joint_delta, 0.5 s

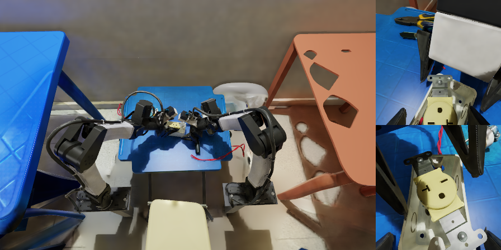R joints 26 108 50 4 -40 -40, 313 -34 28, 13 78 -61, 99 -17 -1, 91. L joints -30 102 47 15 35 26, 322 15 65, 26 -80 -54, -95 -31 0, 61. Camera -159 -20 910, 49 -3 -87, -4 -100 1

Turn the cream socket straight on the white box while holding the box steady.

R500500497500503500501 L500500497494498497499
